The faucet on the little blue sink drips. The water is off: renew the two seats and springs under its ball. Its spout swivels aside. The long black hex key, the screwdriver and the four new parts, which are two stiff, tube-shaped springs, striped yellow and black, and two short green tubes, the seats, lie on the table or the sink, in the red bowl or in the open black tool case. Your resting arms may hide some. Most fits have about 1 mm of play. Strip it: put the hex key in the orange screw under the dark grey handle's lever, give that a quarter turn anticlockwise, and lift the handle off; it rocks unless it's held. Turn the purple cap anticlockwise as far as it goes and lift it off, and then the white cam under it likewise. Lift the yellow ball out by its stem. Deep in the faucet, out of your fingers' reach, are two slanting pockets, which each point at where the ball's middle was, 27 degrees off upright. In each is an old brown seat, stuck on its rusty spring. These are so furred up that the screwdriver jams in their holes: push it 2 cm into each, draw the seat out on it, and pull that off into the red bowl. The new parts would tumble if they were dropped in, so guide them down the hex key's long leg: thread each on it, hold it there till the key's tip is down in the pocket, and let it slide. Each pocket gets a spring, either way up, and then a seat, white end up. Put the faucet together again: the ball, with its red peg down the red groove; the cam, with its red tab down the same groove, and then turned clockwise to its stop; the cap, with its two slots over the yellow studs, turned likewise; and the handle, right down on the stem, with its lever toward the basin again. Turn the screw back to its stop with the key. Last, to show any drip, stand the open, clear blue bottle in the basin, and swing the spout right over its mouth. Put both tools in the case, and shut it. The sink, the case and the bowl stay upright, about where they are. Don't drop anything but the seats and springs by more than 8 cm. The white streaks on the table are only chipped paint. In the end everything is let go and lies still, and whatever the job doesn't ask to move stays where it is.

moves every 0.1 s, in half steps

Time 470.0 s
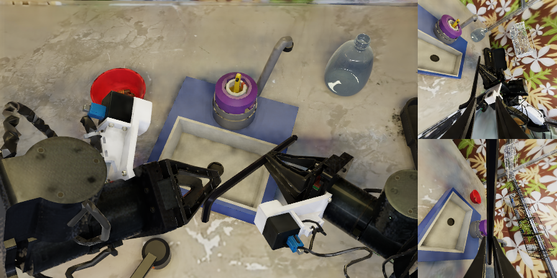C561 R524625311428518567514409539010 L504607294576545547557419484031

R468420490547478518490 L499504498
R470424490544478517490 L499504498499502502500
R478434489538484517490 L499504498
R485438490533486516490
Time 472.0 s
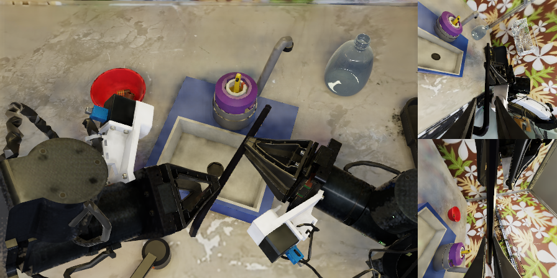C561 R515611309415489552518402510010 L503609293577546545558420483031

R501506502
R501506502
R501506502
R501506502
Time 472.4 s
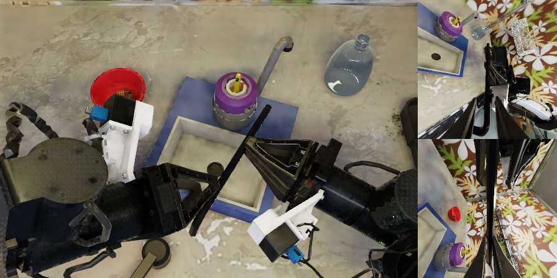C561 R515611309415489552519402510010 L503609294577546545558420483031

R501506502
R501506502
R500506500
R500506500
R500506500
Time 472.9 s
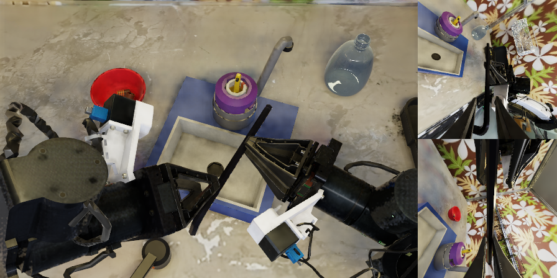C561 R515612309416490553519402511010 L503609294577546545558420483031

R500504500
R500504500
hold
L515506508502500501500
L523510514
L528510517
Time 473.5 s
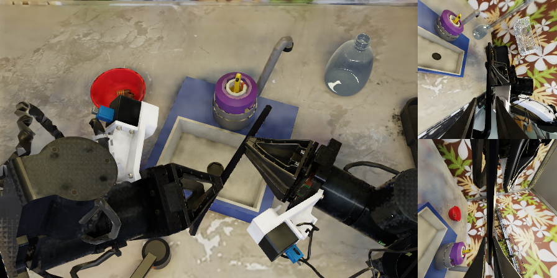C561 R515612309416490553518402511010 L505611294576548544560421484031

L530504517
L527494515505502496500
L525492516505502495500
L523490514505500495500
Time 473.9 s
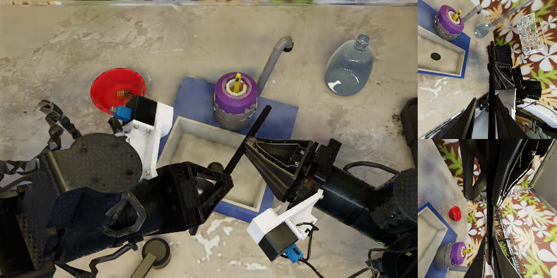C561 R515612309416490553518402511010 L507614296575550544561422484031

L522486513507500494500
L522486513507500494500
L524486512507500494500
L522486511507500494500
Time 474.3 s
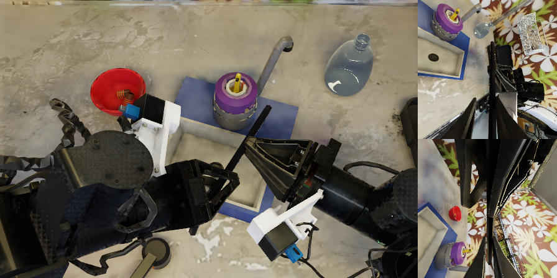C561 R515612309416490553518402511010 L509615297575550544561422484031

L517482508507500494500
L512480507507500494500
L510480506505500495500
L510480506505500495500
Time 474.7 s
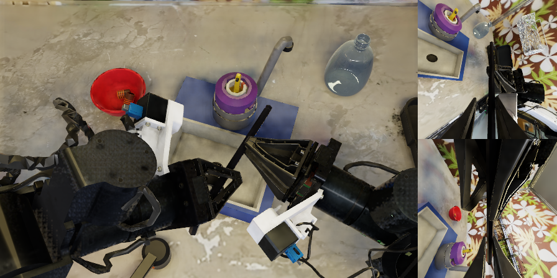C561 R515612309416490553518402511010 L510615298575549544561422484031

L510482506505500495500
L509486504505500495500
L505492503
L502496501
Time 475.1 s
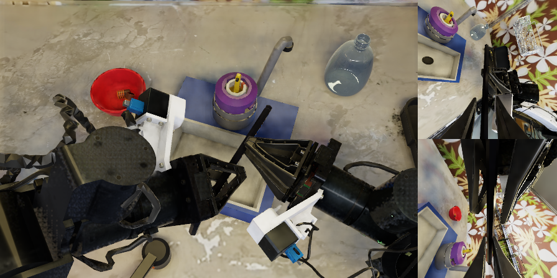C561 R515612309416490553518402511010 L511613298576546545559421482031

hold
hold
hold
L500502500499500502469
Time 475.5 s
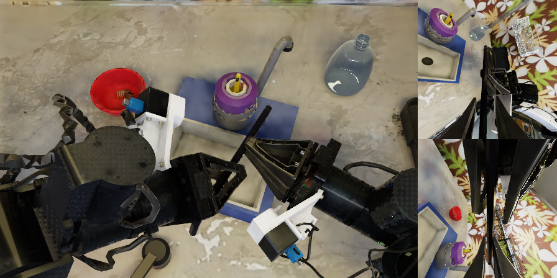C561 R516612309416490553518402511011 L511613299576546545559421482022

L500502500499500502469
L499500498498500501487
R498502499 L501498498499502498491
R498502499 L501500496499502498491
L501500496499502498491
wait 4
R500502500499500498520
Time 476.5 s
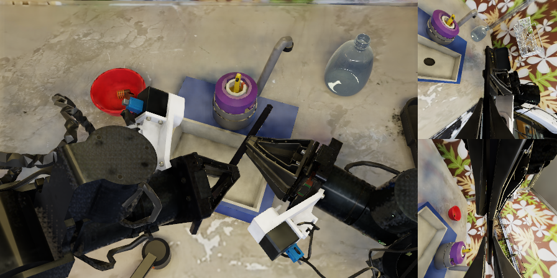C561 R516612310416490553519402511012 L511613299576547546559421482010

R500502500499500498520
R500502500499500498516
hold
hold
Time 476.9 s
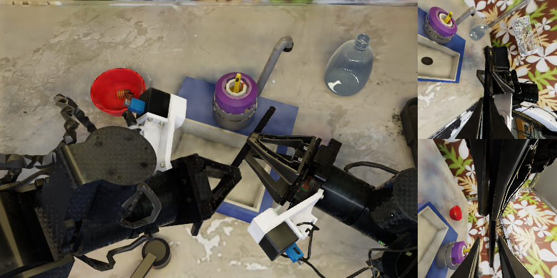C561 R516613310416491553518402512029 L511613298577546545558421482010

hold
R500496500
R500494500
R518496489
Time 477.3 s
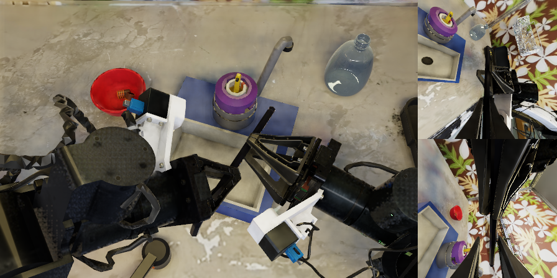C561 R516613309416491553518402512029 L511613298577546545558421482010

R530498481
R539504477
R534518480
R524526483491496496500
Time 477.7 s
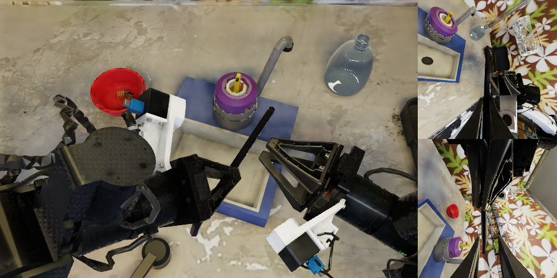C561 R522610306416488553519402507029 L511613298577546545558421482010

R513524488491496496500
R511522489491496498500
R512522490489498499500
R514522492489498499500
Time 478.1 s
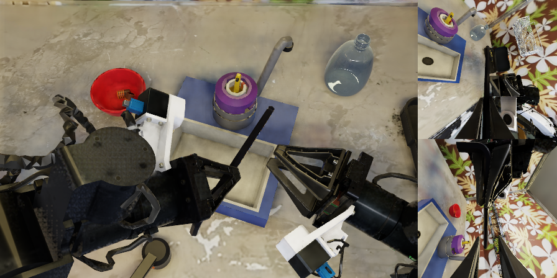C561 R524611304416488552518402507029 L511613298576546545559421482010

R516518491492498500500
R516520491490498501500
R510522493489498499500
R505518495489498499500
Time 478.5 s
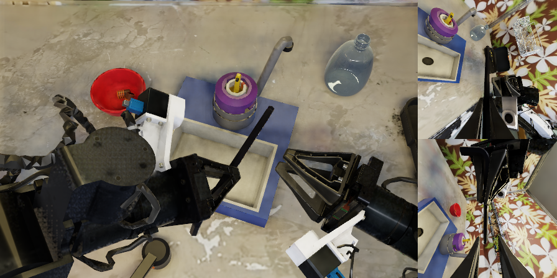C561 R526611303416488552518402507029 L511613299576546545559421482010

R501518498490498501500
R501518502492500500500
R501518504492500500500
R501516504492500500500
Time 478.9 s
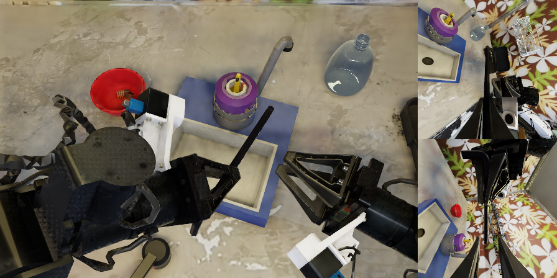C561 R526612303415489552518402508029 L511613299576546545559421482010

R501510502494500502500
R500504500
hold
hold
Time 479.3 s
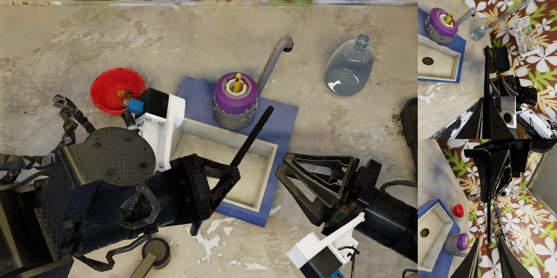C561 R526613303415490552518402511029 L511613299576546545559421482010

hold
hold
hold
hold
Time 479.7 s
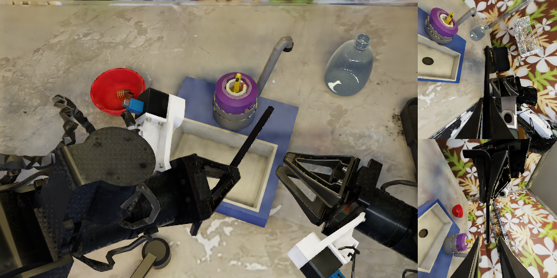C561 R526612303415489552519402510029 L511613299576546545559421482010

hold
R501502502499502498537 L494518508508498514491
R501502502499502498537 L487538514518496528491
R502502501499502498520 L481556520528494540490
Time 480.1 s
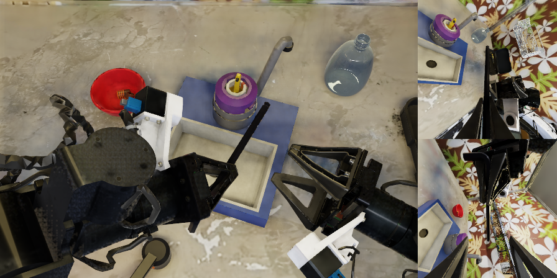C561 R526613303415490552519402511065 L510614300574547549562424480010

L477574523530494550490
L473582524531494554490
L471580529534492555490
R489508497491510507500 L468574527536492554490
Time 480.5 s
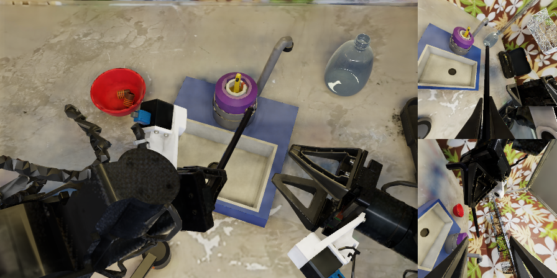C561 R526613303416490553518402511065 L506624303560554558578443473010

R476514490480520512500 L471570529536492554490
R472524487472528518500 L470564533538492554490
R481530499464538520500 L471558537537492552490
R492530515462546521500 L458534551532486549490
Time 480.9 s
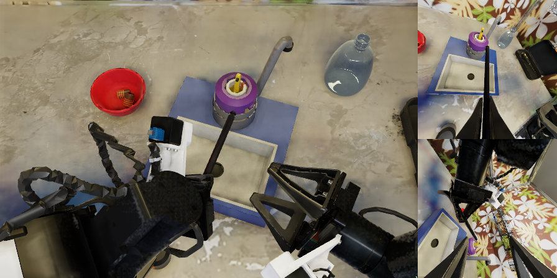C561 R519616297419491559526405520065 L502634307544558569590468469010

R496532522460550521500 L448510566525480545490
R504522524469544517500 L454494560518480534490
R510512522476540517500 L451474563510478528490
R509500518481538522500 L451462563504478524490
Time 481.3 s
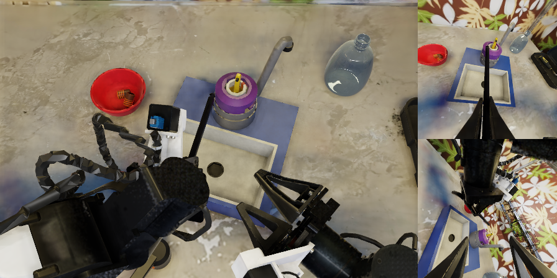C561 R517623298431500573532410531065 L496633315530557577595482476010

R501496510480534524500 L442456568499476525490
R500486506486526525500 L452470551498480523490
R501480510487526527500 L450478545494482524490
R496470507488528530500 L446482546490482525490
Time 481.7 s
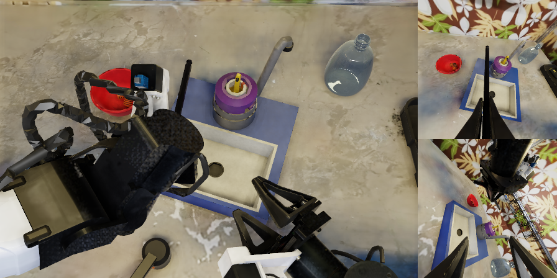C561 R516628298441507580537414534065 L490625324518558580598486487010

R486470502484526531500 L437472559489476526490
R488468503488522530500 L451476547492482523490
R493476506485524529500 L451478541490482524490
R490480503485524529500 L445482542489482526490
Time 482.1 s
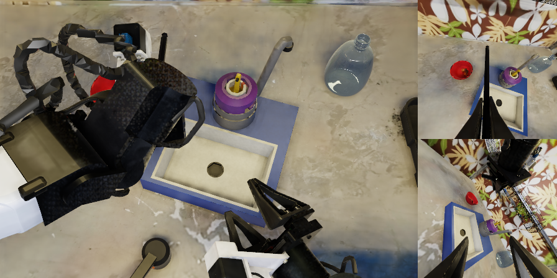C561 R514628298449509586546419536065 L483619333507560580600491498010

R483486498481524530500 L438472554489476526490
R487486499484520525500 L446478544490482524490
R487494497480526526500 L462494521491490521490
R480502495475532528500 L475510501491496519490
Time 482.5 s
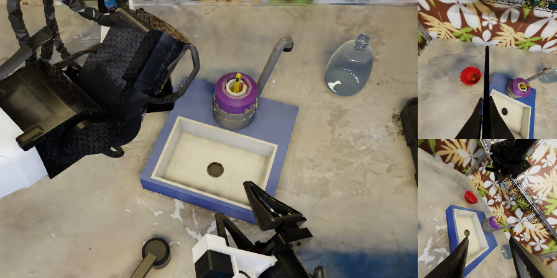C561 R511629297457512590556426537065 L478614339497562579600495507010

R473514491469536529500 L484512496492498517490
R475518492467540530500 L487510499494498514490
R481524493466542528500 L490506501495498512490
R483530492466542526500 L490504503497498511490
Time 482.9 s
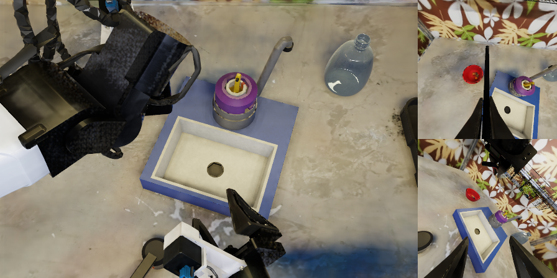C561 R505630295471523593570439537065 L477615339495563577600499507010

R487536489465542524500 L492502502498498509490
R490540488465542524500 L492502502498500507490
R494544485465542522500 L496500501
R496544485466542520500
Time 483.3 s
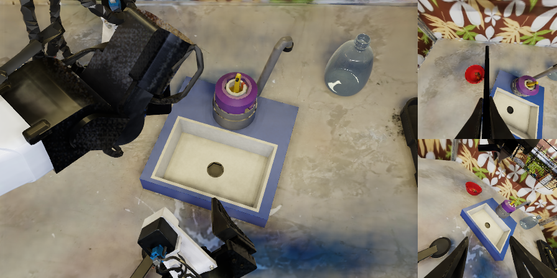C561 R499635294485536592583454532065 L476615339493564576600502507010

R498542486466542520500
R500542485464540520500
R499542482462540519500
R497542480462540519500
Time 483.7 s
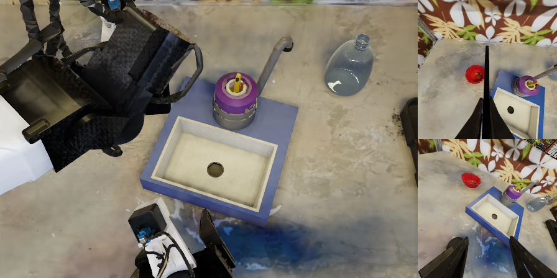C561 R495639293496550587593469522065 L476615339493564576600503508010

R495544481461540517500
R495544481461540515500
R495544481461540515500
R493542481461542515500
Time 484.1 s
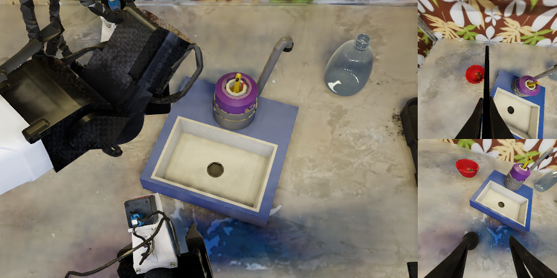C561 R490644290504565576598483509065 L476615339493564576600503508010

R492542479461542515500
R492542477460540513500
R491542475460540513500
R491542475460540513500
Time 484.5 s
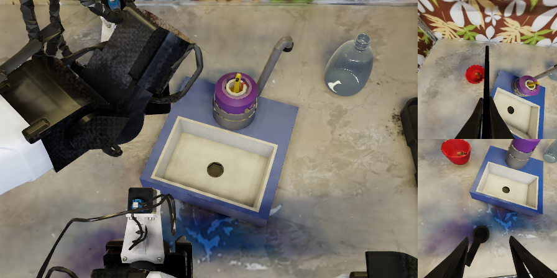C561 R486649288509578562600494493065 L476615339493564576600503508010

R489542474460540513500
R489540476461538511500
R496532478471530506500
R503532482476522503500
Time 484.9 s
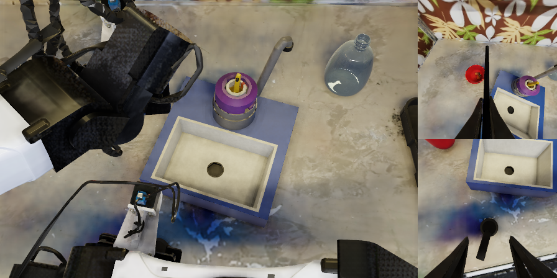C561 R482653286510588547598501478065 L476615339493564576600503508010

R509532487481516499500
R508532492485514498500
R505534496487514497500
R503532497487512497500
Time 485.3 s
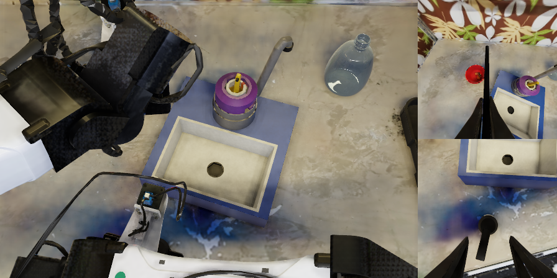C561 R483656285511591541596501472065 L476615339493564576600503508010

R499530498487512499500
R498526499490510501500
R498520499492508500500
R499514498496506499500
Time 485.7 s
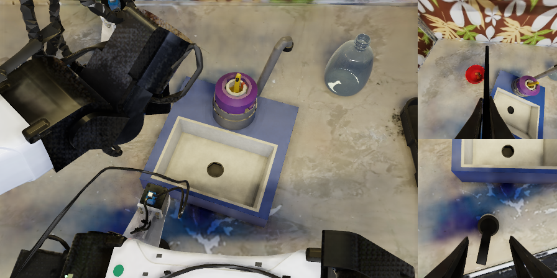C561 R482658285511592537595501469065 L476615339493564576600503508010

R501512498495504497500
R504512499497504497500
R504512499497504497500
R504512499497504497500
R504510501
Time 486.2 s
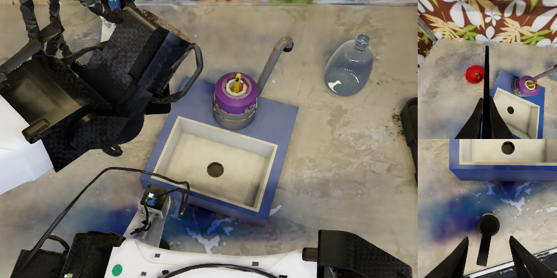C561 R482660285512592536595500468065 L476615339493564576600503508010

R502504501
hold
R504498499
R506500498
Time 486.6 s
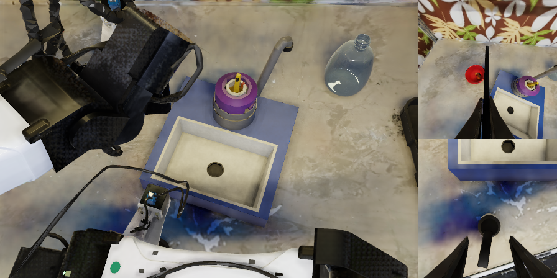C561 R482660285512593536594500467065 L476615339493564576600502508010

R506500498
R504500499
hold
hold
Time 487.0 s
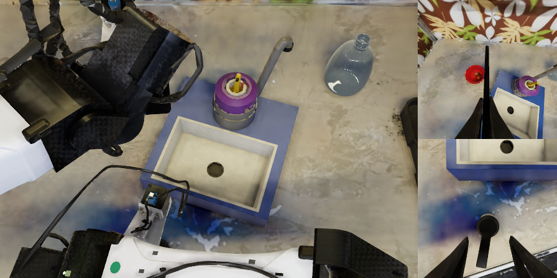C561 R482660285513593535594499467065 L476615339493564576600502507010

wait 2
R500518506
R501534512
R500538515500498500500
R500542515
R495538514
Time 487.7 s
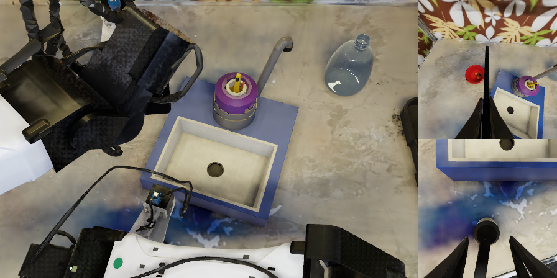C561 R483664287514593535594499466065 L476615339493564576600502507010

R495534512
R494528510
R494524510
R496524509
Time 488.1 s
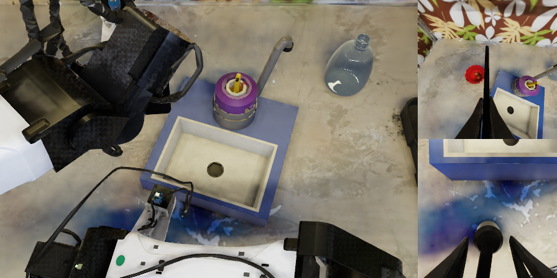C561 R483667288513593535594499466065 L476615339493564576600502507010

R498526509
R499528511
R498524509
R498518507
